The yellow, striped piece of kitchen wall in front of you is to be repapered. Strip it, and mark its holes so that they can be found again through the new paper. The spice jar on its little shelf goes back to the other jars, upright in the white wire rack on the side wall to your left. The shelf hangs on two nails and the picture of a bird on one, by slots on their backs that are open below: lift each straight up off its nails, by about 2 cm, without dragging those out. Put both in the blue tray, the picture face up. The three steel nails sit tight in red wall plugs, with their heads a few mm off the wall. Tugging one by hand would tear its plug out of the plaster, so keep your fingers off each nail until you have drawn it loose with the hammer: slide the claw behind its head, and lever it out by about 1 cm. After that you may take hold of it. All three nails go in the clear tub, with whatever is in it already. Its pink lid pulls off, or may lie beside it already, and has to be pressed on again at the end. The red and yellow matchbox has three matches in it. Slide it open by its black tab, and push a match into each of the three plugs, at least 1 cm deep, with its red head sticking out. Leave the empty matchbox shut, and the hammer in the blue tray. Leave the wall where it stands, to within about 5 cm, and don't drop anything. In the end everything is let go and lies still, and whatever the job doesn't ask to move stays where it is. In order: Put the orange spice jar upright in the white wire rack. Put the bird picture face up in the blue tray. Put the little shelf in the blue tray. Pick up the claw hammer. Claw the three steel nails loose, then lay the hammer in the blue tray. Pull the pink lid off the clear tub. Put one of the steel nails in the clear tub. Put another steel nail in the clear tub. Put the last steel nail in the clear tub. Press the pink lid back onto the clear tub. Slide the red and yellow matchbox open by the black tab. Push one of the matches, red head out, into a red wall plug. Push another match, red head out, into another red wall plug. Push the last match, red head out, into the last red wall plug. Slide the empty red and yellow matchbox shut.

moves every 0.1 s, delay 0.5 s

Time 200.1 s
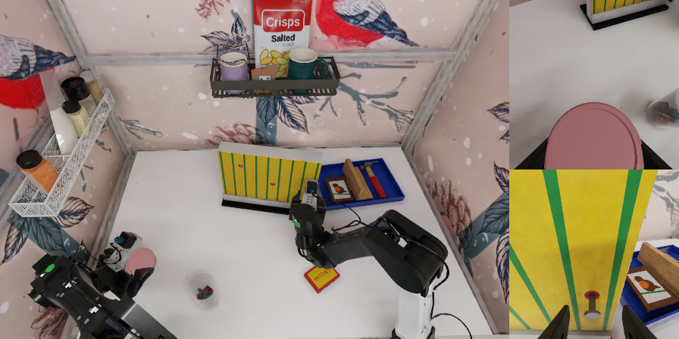C550 R542692390515519597599499485050 L426687329541566564584501446074

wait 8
R501500500500501499461
R501500500500500499461
R500500500500500500478
R502500499
hold
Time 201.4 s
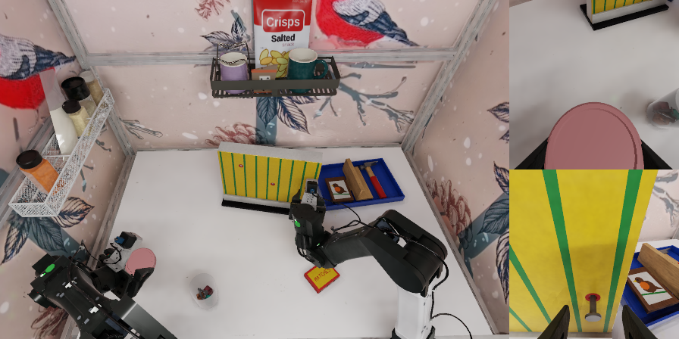C550 R542692390515518597599500485050 L426687329541566564584501446074

hold
R501500496500502500500
R501500492500504500500
R501500490500506500500
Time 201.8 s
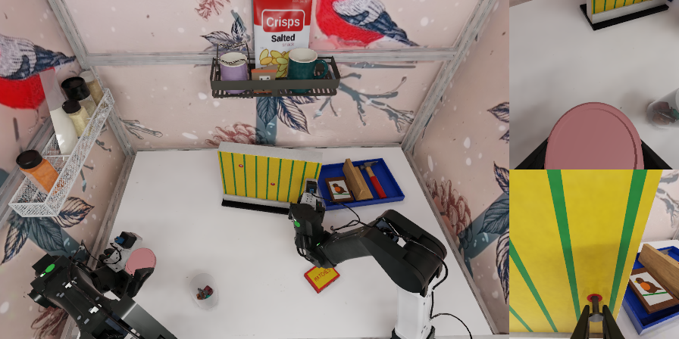C550 R541692391515518597599500485013 L426687329541566564584501446074

R502500487500507499500
R502500486500508500500
R502500487501507500500
R502500487501507501500
R503500487501507501500
R498494487502504502500
R492487488502501503500
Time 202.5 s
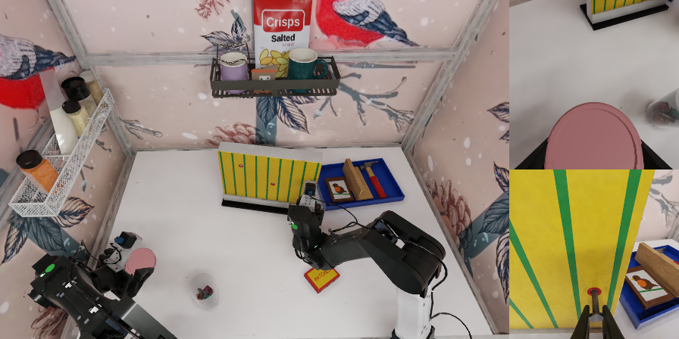C550 R541692388518518597598499482013 L426687329541566564584501446074

R488483477501498502500
R486478467499497502500
R473478457493487498500
R463484453485479493500
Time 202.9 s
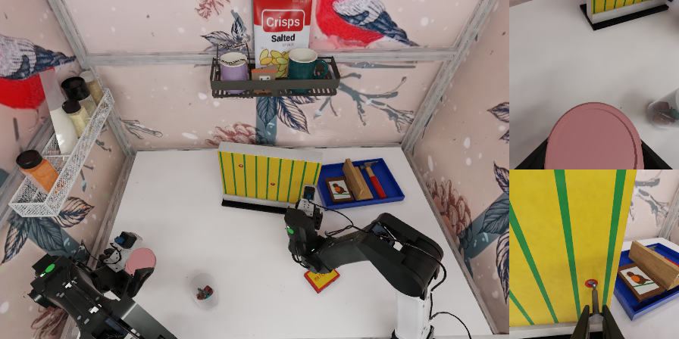C550 R541691385524516596597499476013 L426687329541566564584501446074

R454496452478472487500
R448504453474467483500
R444507454472464481500
R444509452470462481500
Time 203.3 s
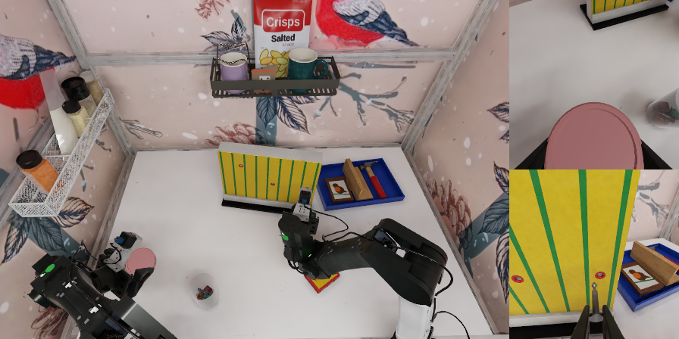C550 R535687379520515597598501479013 L426687329541566564584501446074

R445509449470461480495
R446508446470460480490
R447509443470460479490
R448513442470459478490
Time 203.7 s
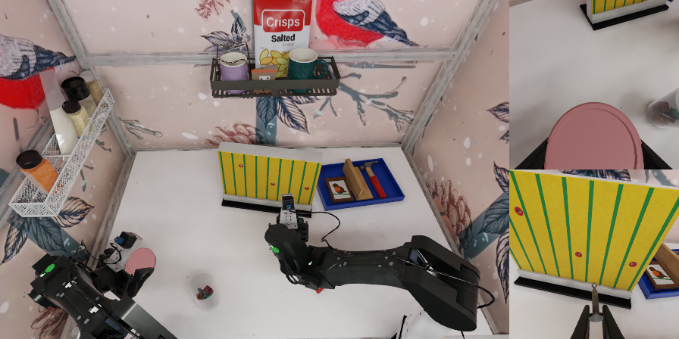C550 R519681366497529596599491506013 L426687329541566564584501446074

R449520440469459476490
R453522437469458475490
R455520435469458475490
R458517433469458476490
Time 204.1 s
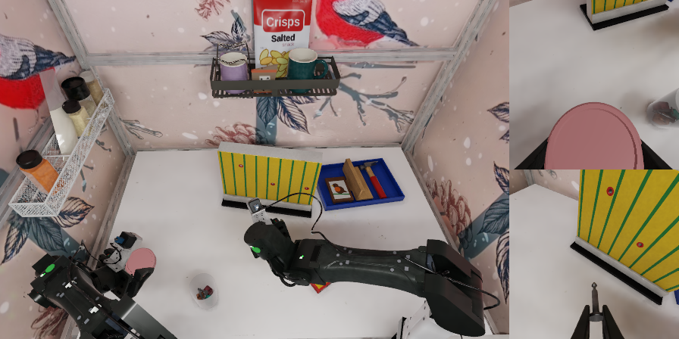C550 R499678354470552580588483544013 L426687329541566564584501446074

R470523436474465479490
R484531438478473481490
R500539444483482484490
R503538452488489488490
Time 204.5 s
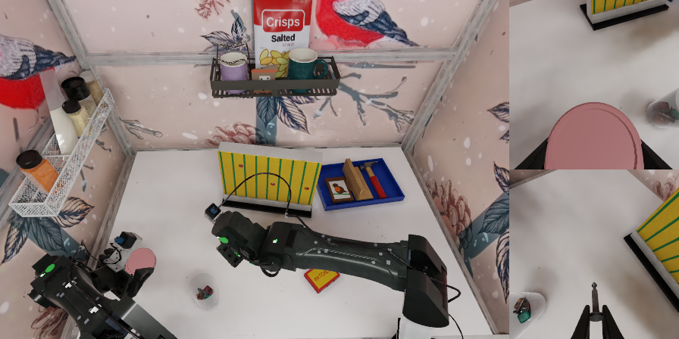C550 R478677341455574551562485577013 L426687329541566564584501446074

R505526467492494492490
R506516479494496495490
R505510487495498497490
R506509490495499497490
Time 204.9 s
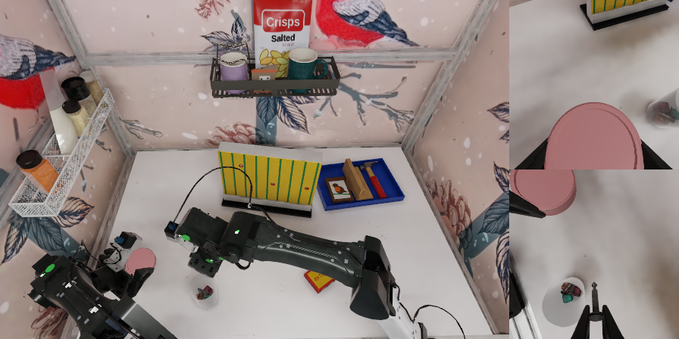C550 R463681328456587522535494594013 L426687329541566564584501446074

R506508490495499497490
R505506491495499497490
R505506490495499497490
R505506491495499497490
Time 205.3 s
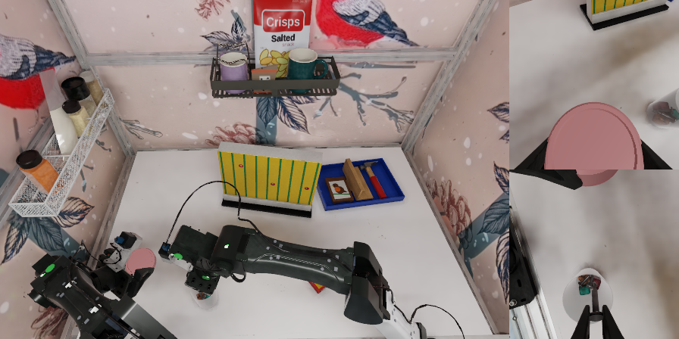C550 R463686320460590515528496596013 L426687329541566564584501446074

R505506491495499497490
R505506491495499498490
R505506490495499497490
R505506490495499497490
R505506491495499497490
R505506491495499497490
R505506491495499497490
R505506491495499497490
R505506491495499497490
R505506492496499498490
R504504494497499498490
R503503496
R503502497
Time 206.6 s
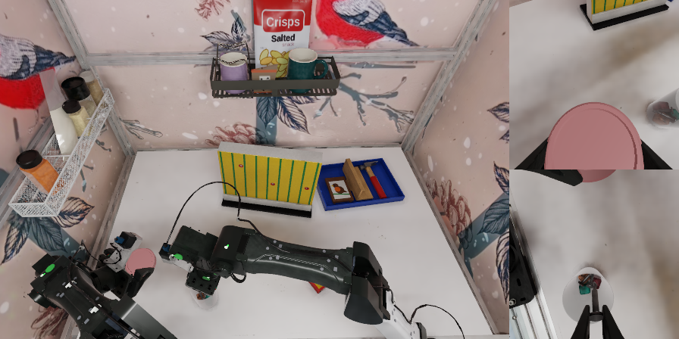C550 R463687320461591515528497596013 L426687329541566564584501446074

R502502497
R502502498
R501502498
R501502498
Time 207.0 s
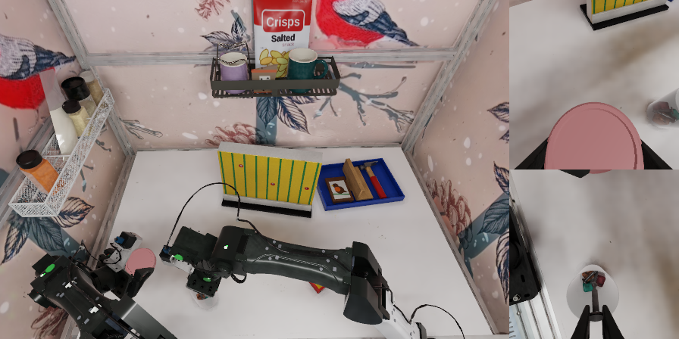C550 R464688318461592512527499596013 L426687329541566564584501446074

R500511498499500496490
R499521498497500492490
R499528498497500489490
R501531497496500488490
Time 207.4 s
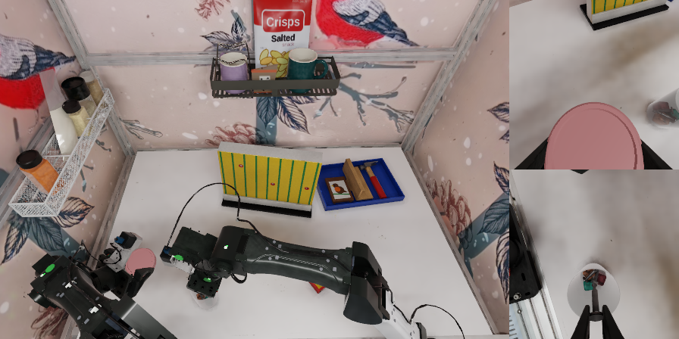C550 R464688318462592511527499596013 L426687329541566564584501446074

R504528497496500488490
R504524497497500490490
R503521497497501491490
R504522497497501491490
R504515497498501493490
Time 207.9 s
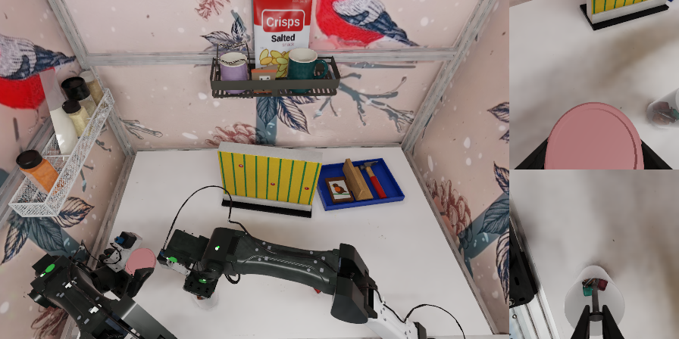C550 R462694319468594509526499596013 L426687329541566564584501446074

R506509497499500495490
R506502497499500497490
R504499498
R504498498
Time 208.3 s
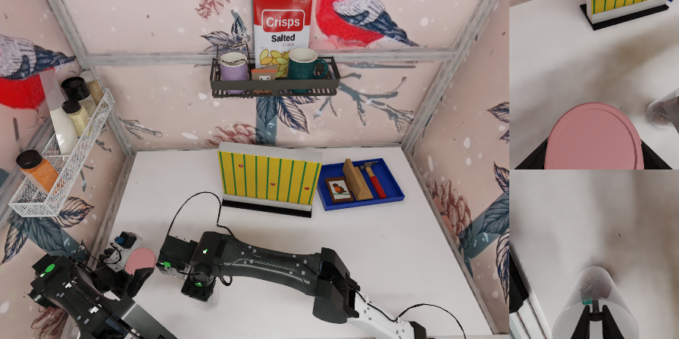C550 R462703319476597507526499596013 L426687329541566564584501446074

R504498498
R504498498
R504499498
R504498498
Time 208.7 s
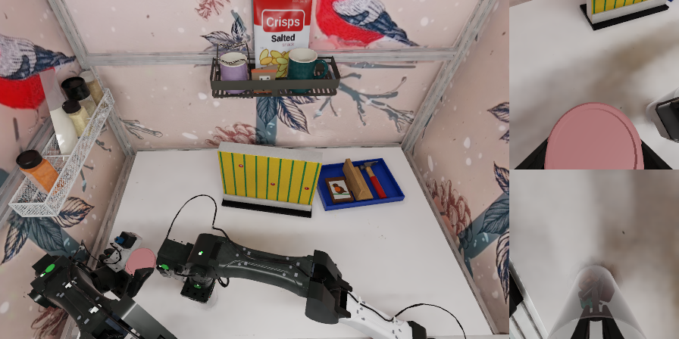C550 R462706318481598506527500596013 L426687329541566564584501446074

R504498498
R504498498
R504498498
R504499498
R504498498
R503498498
R503498498
R502498498
R502498498
R502498498
R502498499
R502498498
R502498498
R502498498
R502498499
R502498498
R501497499
R501497499
R501496499
R501496499
R501496499500500500514
R501496499500500500506
R501496499
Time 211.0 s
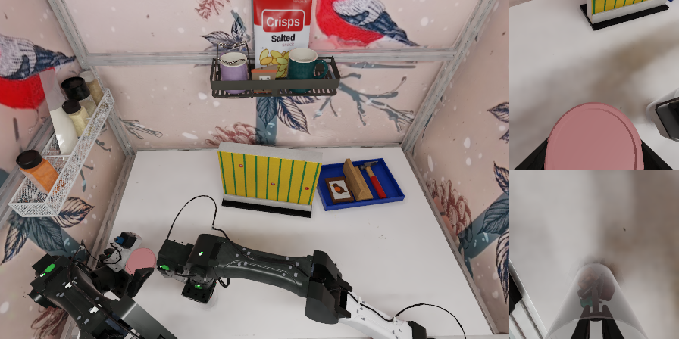C550 R463707318482598506527500596013 L426687329541566564584501446073

R501497499
R501497499
R501497499
R501497500
R502482499501500502500
R503467499502500504500
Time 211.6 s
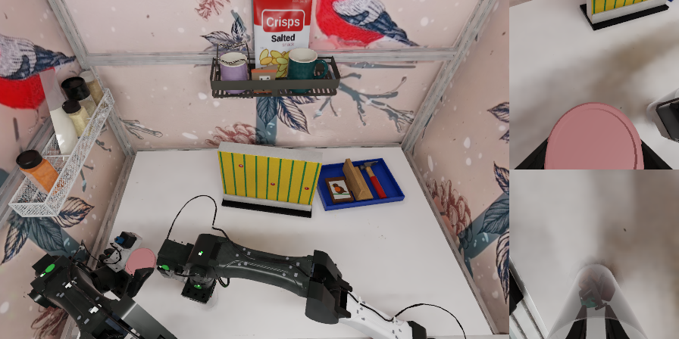C550 R463706318481598505527500596018 L426687329541566564584501446073

R504450499503500511500
R505432499505501517500
R518434504504511519500
R526444510501521520500
R540472518496533513510
R548492524493541508510
R552503528490546505506 L513502498500503500490
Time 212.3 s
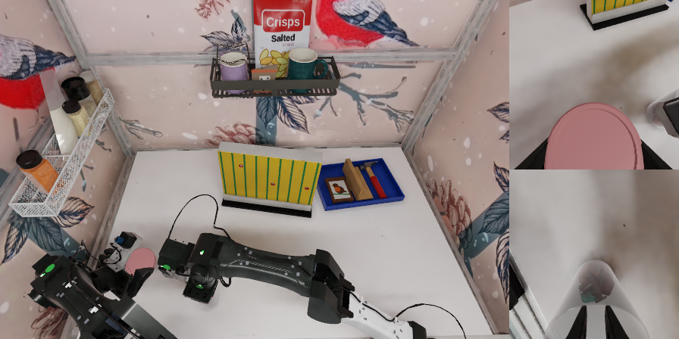C550 R465704317482598505527500596018 L426687329541566564584501446073

R556505526489548503500 L525504496500506500490
R556501524489549504500 L542507492500511500490
R557498522489550504500 L552509490500513500490
R559498521488551503500 L555510488500513500490
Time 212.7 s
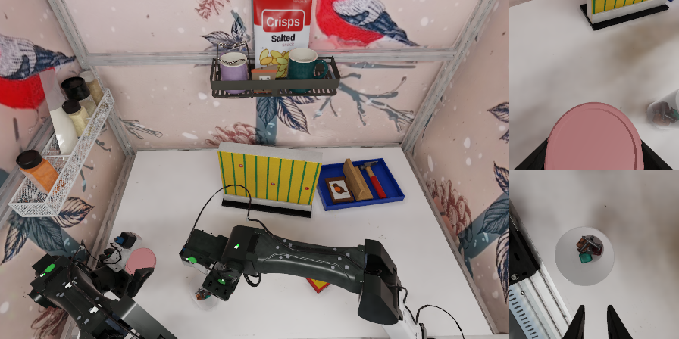C550 R478691317473596508544505590025 L426687329541566564584501446073

R561500520488551502500 L554511489499512499490
R562501519487552501500 L542509492499508499490
R563502517487553500500 L532509495497505499490
R563501515486553500500 L514506501
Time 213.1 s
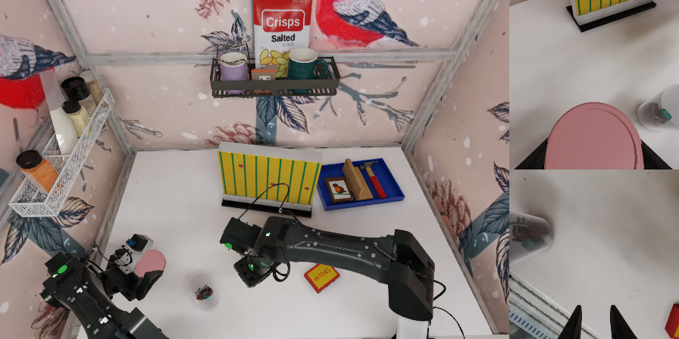C550 R500697325481598508580511558028 L435688327545565560579502439073

R563501514486553499500 L502505504498496500490
R564501512486553498500 L495503505499495501490
R563502510485552498500 L495503504500496501490
R563507509486546498500 L495503503500497502490
